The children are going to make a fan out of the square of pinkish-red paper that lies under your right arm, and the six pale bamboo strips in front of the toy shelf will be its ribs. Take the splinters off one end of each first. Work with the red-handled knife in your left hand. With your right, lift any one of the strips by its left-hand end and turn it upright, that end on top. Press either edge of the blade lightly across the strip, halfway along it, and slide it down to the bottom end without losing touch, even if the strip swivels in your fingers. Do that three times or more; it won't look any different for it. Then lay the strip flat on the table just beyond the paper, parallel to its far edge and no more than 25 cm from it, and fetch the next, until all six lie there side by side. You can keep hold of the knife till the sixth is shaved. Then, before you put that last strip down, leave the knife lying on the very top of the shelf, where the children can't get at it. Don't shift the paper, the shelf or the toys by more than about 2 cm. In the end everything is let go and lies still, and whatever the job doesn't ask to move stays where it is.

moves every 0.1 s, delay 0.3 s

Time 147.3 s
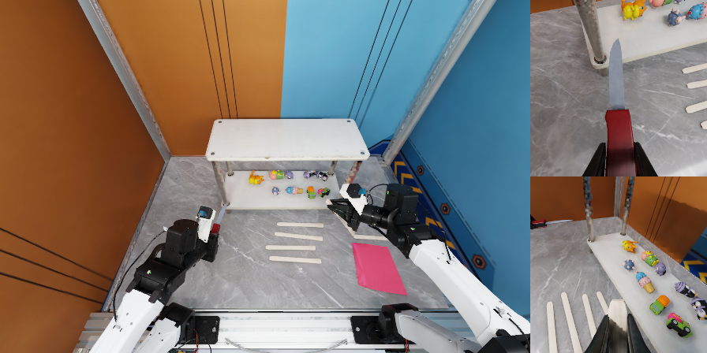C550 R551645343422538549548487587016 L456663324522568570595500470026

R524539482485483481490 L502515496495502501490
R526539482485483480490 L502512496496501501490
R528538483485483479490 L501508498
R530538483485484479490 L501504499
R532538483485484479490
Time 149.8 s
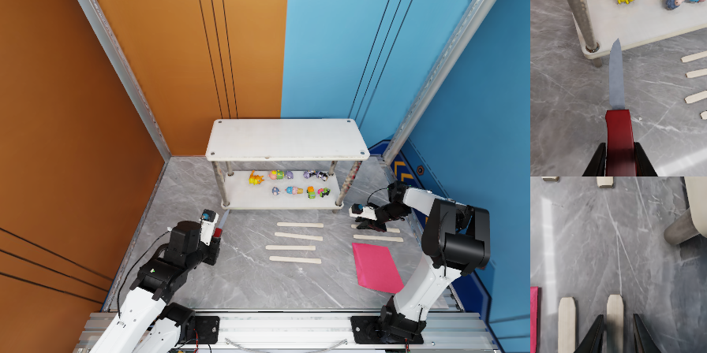C550 R592698350450586510511495599026 L457667322523571566595500468026

R494498483493499503500
R495489485494499503500
R496483487495499502500
R497479492497499501500
R499476497
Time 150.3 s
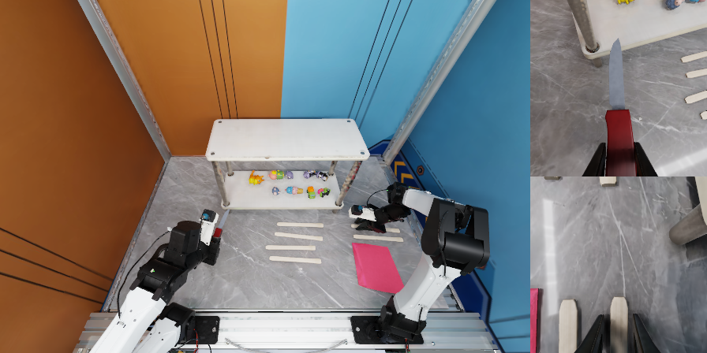C550 R591698348448585507510498599026 L457667322523571566595500468026

R500474501
R500474502
R500474502
R500475502
R501476502
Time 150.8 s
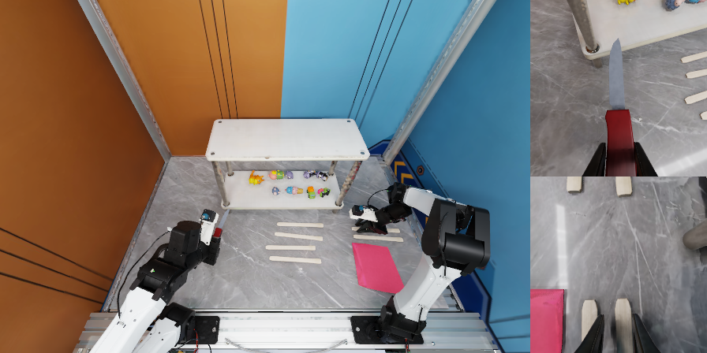C550 R590695345447585502510503599026 L457667323523571566595500468026

R500478502
R500481502
R500484502
R501485502
R501485503
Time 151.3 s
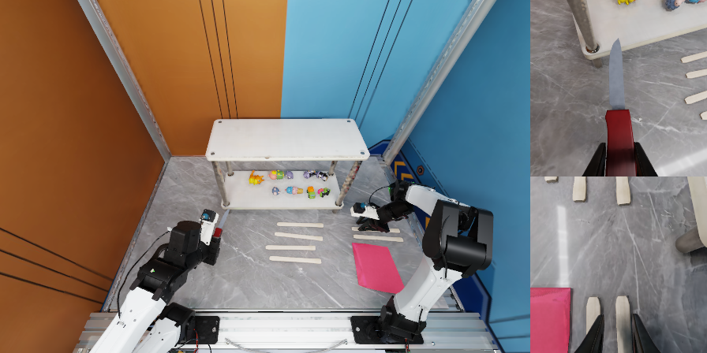C550 R590692345447585502510504599026 L457667323523571566595500468026

R501485503
R501487503
R500492501
R500497499
hold
